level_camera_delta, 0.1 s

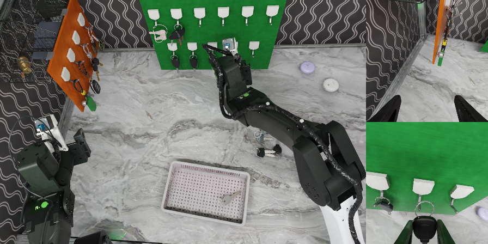R 78 710 560, 14 37 92, 98 -18 -8, 29. L -380 651 308, -22 44 87, 97 0 24, 67. Camera 868, -10 89 45, 99 11 0

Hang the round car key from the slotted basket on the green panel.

R500506504501500500497 L500500500500500500499
